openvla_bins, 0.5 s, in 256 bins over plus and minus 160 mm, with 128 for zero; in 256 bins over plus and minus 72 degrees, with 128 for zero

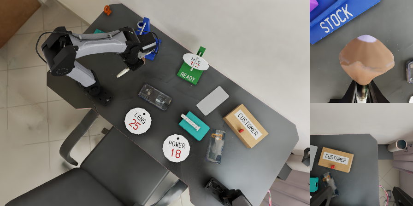R 530 183 614, 29 -20 94, 78 61 -12, 92. L -110 -184 936, -9 17 98, 63 77 -7, 19. Camera 952, 0 -19 -98

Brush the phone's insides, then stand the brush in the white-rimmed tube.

128 128 128 128 128 128 255 159 210 93 100 117 85 3
